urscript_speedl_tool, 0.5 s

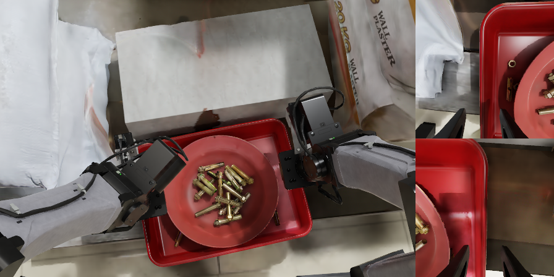R 166 842 247, -4 97 22, 98 -1 20, 38. L -135 831 184, -5 98 22, 98 1 20, 40. Camera 907, -1 94 34, 100 1 0

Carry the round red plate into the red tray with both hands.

speedl(in_tool([-0.009, -0.012, 0.037, 0.01, 0.00, 0.00]), a=5) # right
rq_move(149) # right
speedl(in_tool([-0.010, 0.014, 0.047, 0.00, 0.00, 0.00]), a=5) # left
rq_move(143) # left
